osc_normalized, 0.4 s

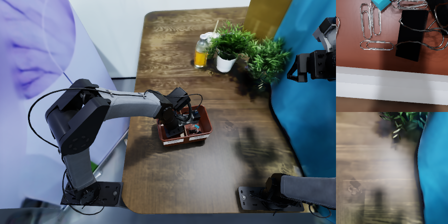R 277 -356 322, 49 0 -87, 0 -100 0, 89. L 250 5 16, 7 -25 -97, -96 -28 0, 28. Camera -73 4 667, 55 5 -84, 3 -100 -4

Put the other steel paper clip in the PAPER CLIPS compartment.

[0.000, 0.000, 0.000, 0.000, 0.000, 0.000, -0.96, 0.001, -0.003, -0.001, -0.004, -0.004, 0.004, 0.62]
